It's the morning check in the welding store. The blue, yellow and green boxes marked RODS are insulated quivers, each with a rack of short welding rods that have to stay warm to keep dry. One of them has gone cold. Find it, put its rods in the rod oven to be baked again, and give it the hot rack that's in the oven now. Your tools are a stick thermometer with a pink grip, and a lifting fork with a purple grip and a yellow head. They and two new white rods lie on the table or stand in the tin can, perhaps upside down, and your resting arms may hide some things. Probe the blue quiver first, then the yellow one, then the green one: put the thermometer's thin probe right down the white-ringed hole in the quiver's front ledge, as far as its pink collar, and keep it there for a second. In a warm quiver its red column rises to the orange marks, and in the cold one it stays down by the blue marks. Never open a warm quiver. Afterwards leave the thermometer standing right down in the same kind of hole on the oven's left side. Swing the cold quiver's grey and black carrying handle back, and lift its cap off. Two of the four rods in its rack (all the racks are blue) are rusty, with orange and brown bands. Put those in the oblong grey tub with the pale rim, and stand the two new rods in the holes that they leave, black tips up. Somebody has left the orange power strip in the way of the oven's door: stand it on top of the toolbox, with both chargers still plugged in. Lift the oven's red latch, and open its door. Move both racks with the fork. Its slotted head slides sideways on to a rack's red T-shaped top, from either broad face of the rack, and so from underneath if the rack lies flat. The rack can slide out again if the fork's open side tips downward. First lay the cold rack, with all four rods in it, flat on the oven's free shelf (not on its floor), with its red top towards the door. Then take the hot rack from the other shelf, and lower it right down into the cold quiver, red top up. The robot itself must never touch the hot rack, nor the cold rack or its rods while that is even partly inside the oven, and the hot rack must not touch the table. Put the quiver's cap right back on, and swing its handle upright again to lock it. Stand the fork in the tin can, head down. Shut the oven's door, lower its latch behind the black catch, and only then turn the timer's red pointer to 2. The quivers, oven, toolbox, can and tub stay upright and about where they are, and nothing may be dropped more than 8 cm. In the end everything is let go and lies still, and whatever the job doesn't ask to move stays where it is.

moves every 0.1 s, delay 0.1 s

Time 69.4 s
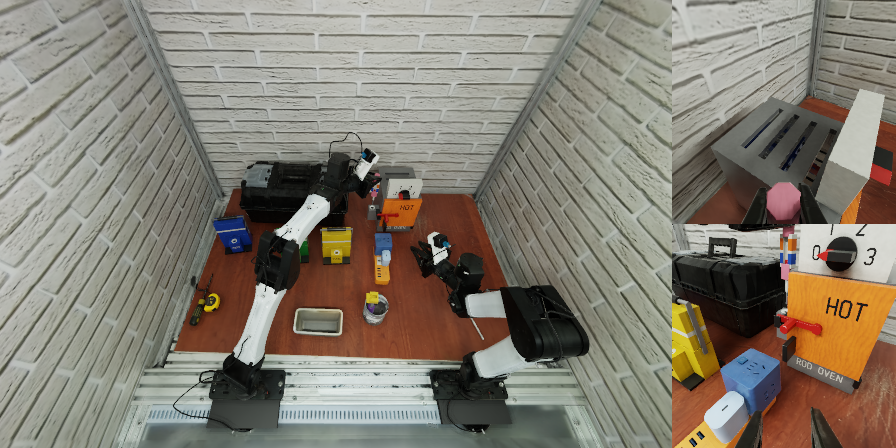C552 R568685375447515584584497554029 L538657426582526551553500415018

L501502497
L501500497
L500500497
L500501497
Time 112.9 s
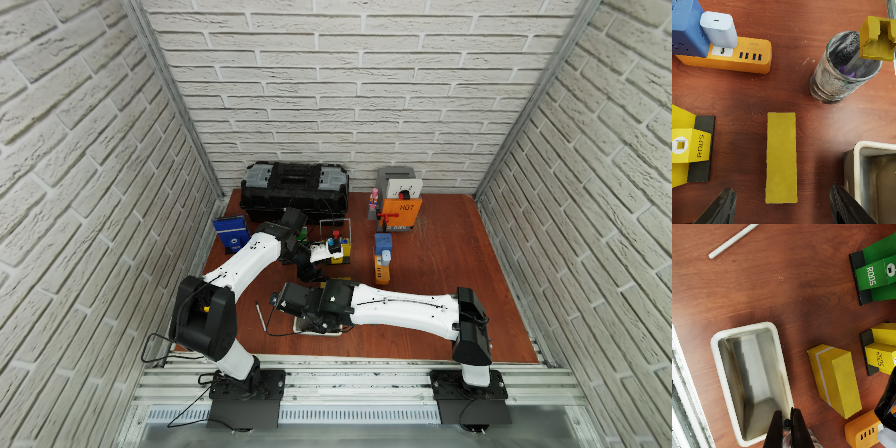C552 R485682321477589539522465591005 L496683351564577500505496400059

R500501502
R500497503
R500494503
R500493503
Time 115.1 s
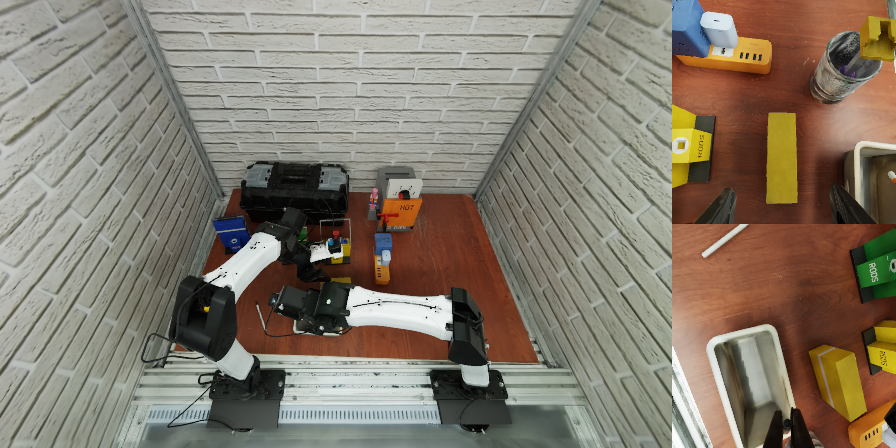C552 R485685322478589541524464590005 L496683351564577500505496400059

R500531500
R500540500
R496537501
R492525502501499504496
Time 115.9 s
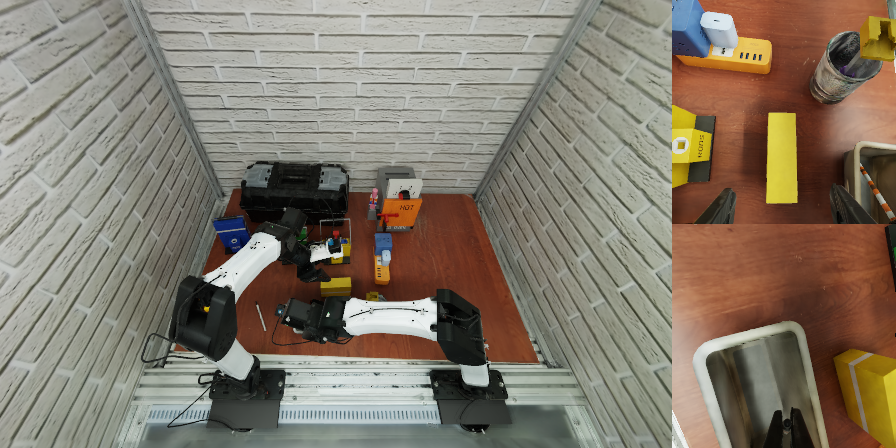C552 R486702321478589541524464590005 L496683351564577500505496400059

R497506501
R498504501500499499516
R500505500499499499516
R502504500499500498513
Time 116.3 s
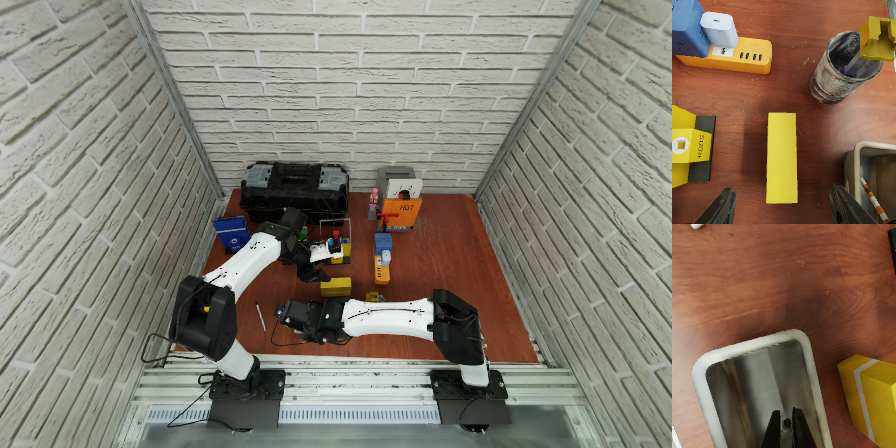C552 R485703321477588541525464590013 L496683351564577500505496400059

hold
hold
hold
R501485500
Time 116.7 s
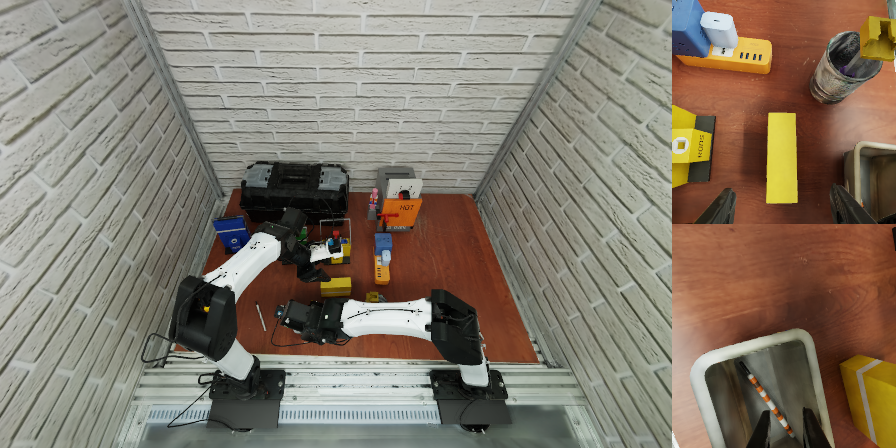C552 R485704321477588541524464590019 L496683351564577500505496400059

R501470500
R500470500
R500477500
R504488499
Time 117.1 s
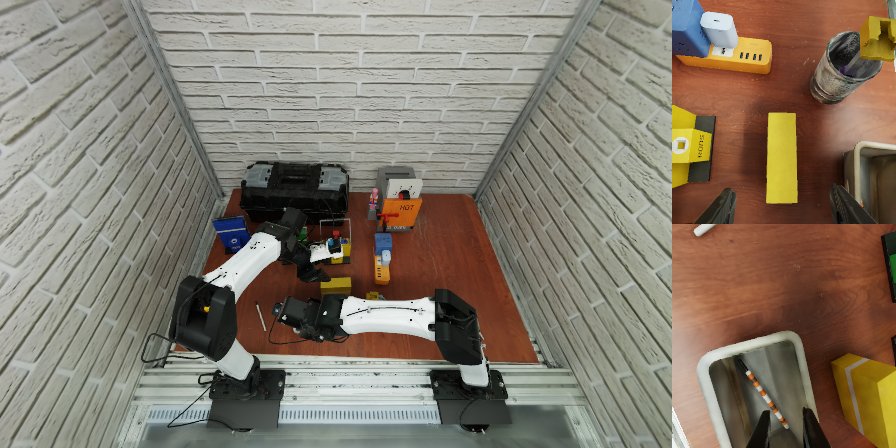C552 R484699322478589541524464590019 L496683351564577500505496400059

R503490500
R501489500
R500488500
R499488500
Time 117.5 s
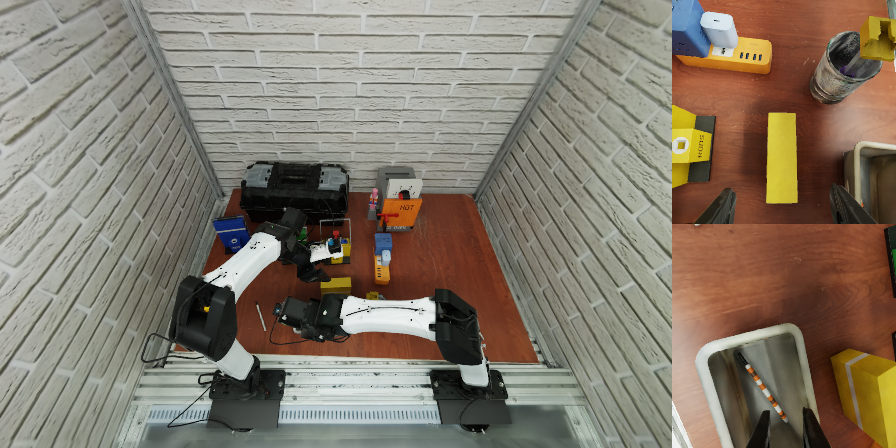C552 R485699321480589540523464591019 L496683351564577500505496400059

R498488501501500503500
R497489501501500503500
R497491501
R498495501
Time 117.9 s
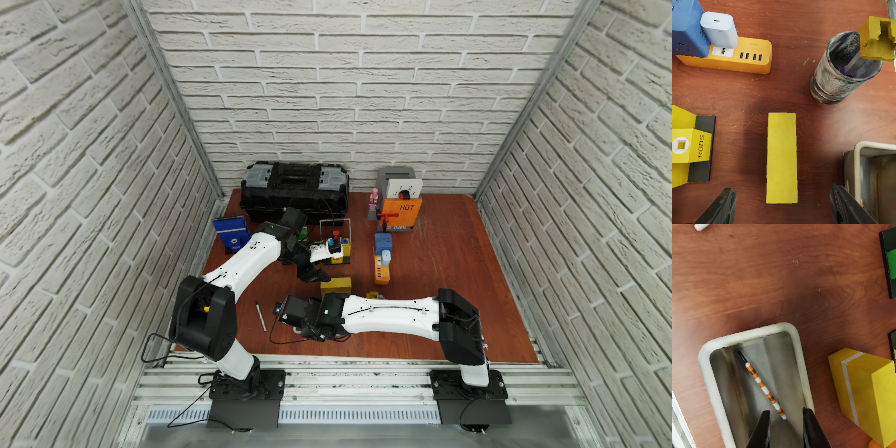C552 R485697321479589540523464590019 L496683351564577500505496400059

hold
hold
R501502500
R501502500
hold
R501502500
R501502500
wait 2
R501502500
L485501498500497500500
L470502496500495500500
L460503493500493500500
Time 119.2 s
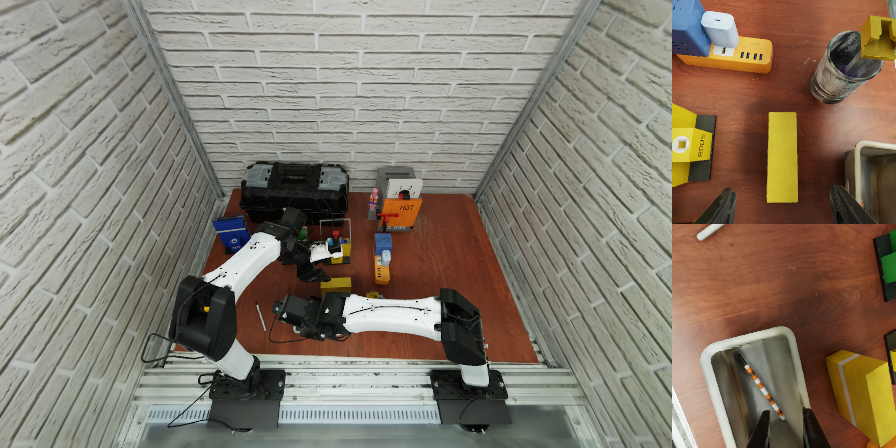C552 R485696321478589541524464590019 L494684351564577501506496400059

L455500488501493500500
L457498484501494499500
L459498483500495499500
L460500482499495498500
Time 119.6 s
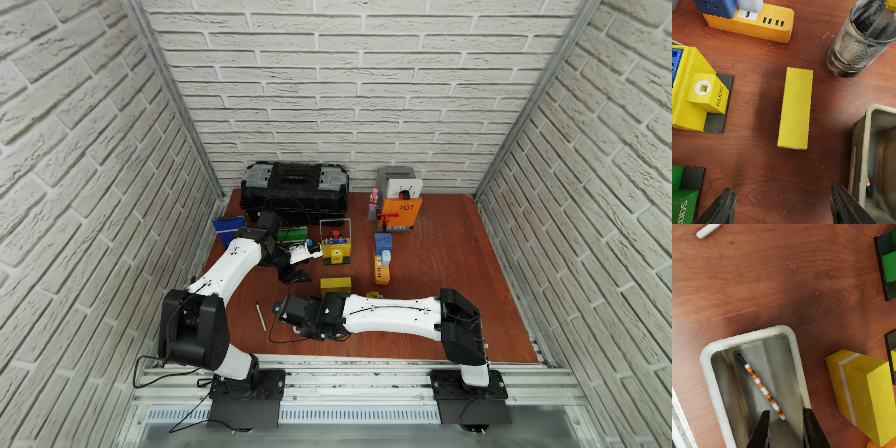C552 R485696321478589541524464590019 L479685352562578509518498402059

L461501481498496498500
L462501480498496497500
R502499509502504504500 L463500479499496497500
R503499517504508507500 L463500479499496497500
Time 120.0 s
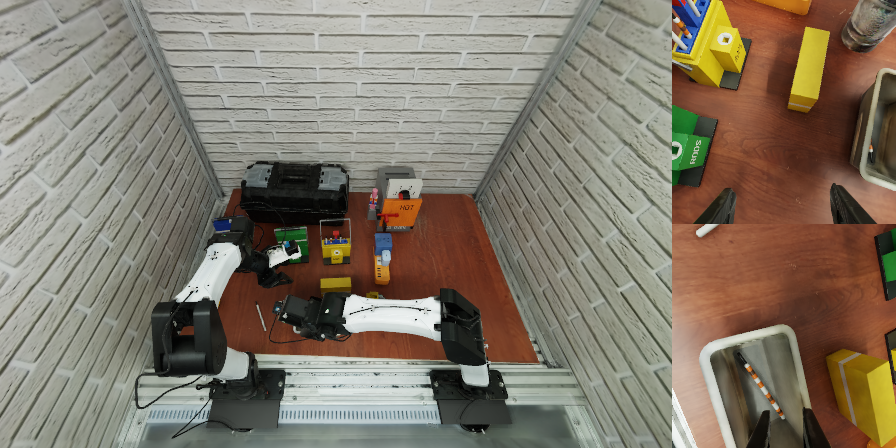C552 R485697321478589541524464590019 L462686350560578516529498404059

R504497522505511510500 L465500479499497497500
R502493528506513514500 L466500480499497497500
R501490531507515516500 L467500479499497497500
R499489530508515516500 L468501480498497496500
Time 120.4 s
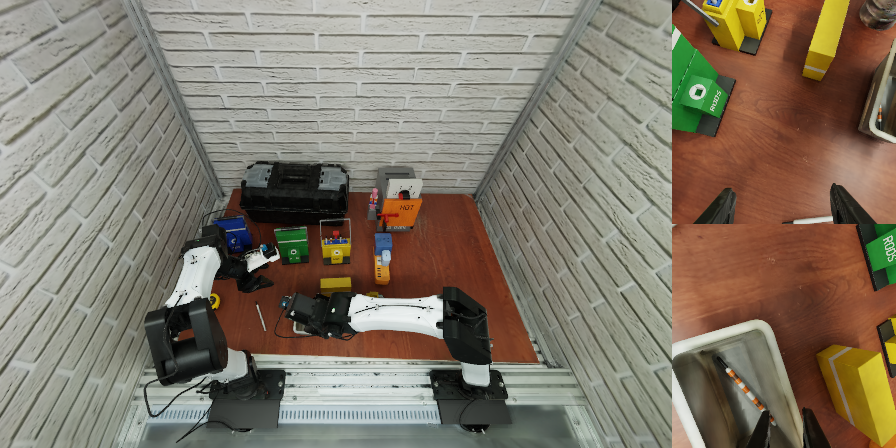C552 R488698326477586546533462587019 L449686348558578522536500407059

R498488533509517518500 L482500483498499496500
R500489536510518520500 L497499487498502495500
R502489540510520521500 L506496491499503496500
R502487543511521522500 L508496492499503496500
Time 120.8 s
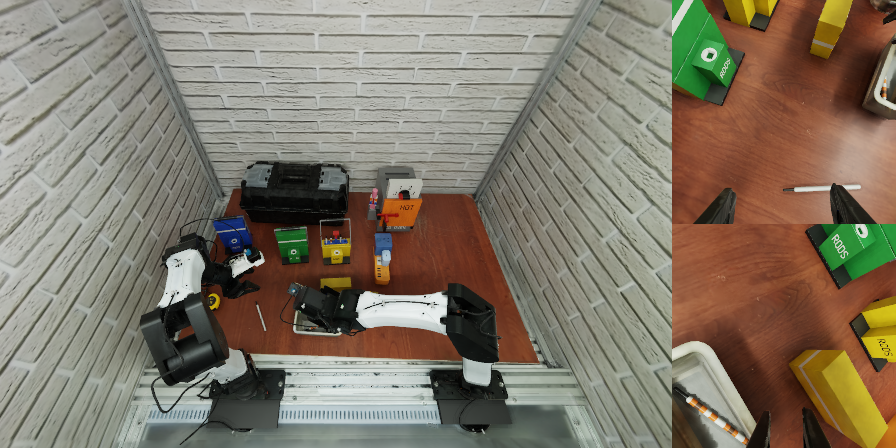C552 R490699335474578556550461577019 L441687345557578524540499408059

R500485544512521523500 L508496494498502496500
R501484543512521524500 L507496494498501496500
R502484543512521524496 L506496495498501496500
R502484543513522524500 L505497497499501497500
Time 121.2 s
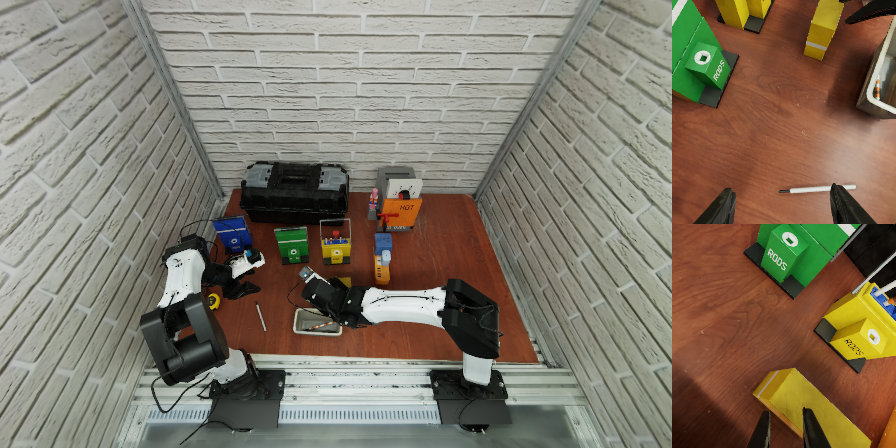C552 R493698348474566570572465560019 L442687344559578522539497408059

R502485543513522524500 L503498499
R503489543512522523500
R505495543511522522500
R507501542511521521500
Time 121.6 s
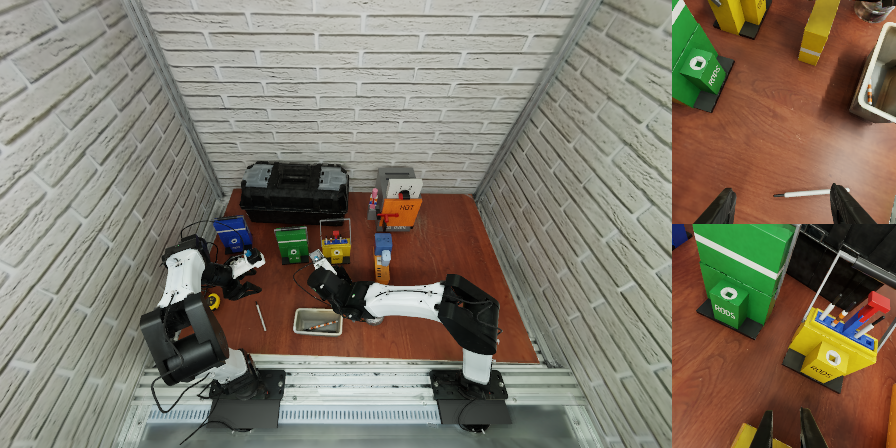C552 R495693359477553581587474542016 L443686344561577522538496408059

R508503541511521520500
R507501537510519519500
R505501530508516516500
R501499526507512513500
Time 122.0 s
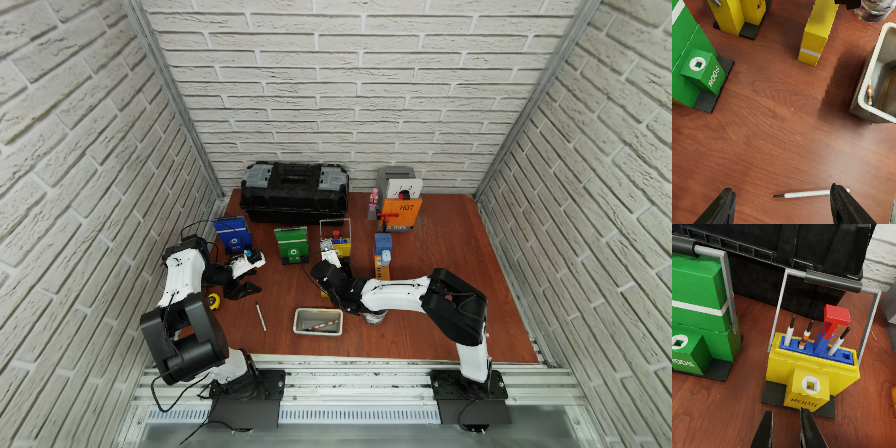C552 R498694370485543589596485523016 L443686344561576522538496408059

R498498524506509511500
R495498523505506509500
R496500521504505508500
R496501518503504507500
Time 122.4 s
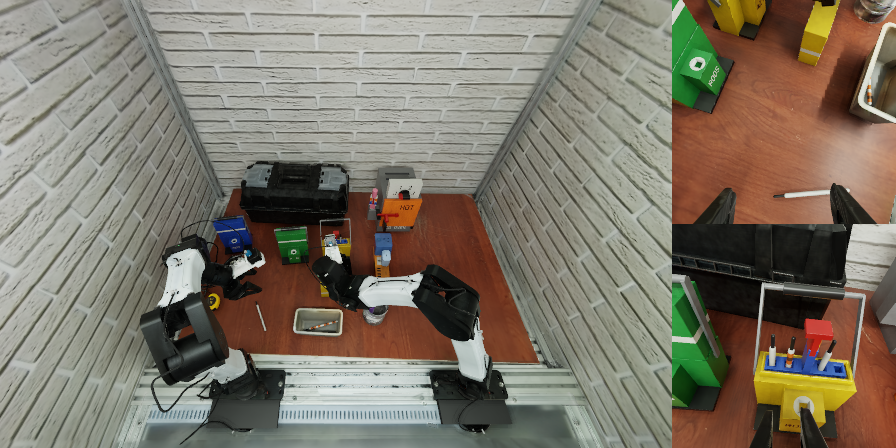C552 R499694375489538592599492515016 L443686344561576522538496408059

R496502516503504506500
R495502515503504505500
R496502515502504505500
R496502514502504505500
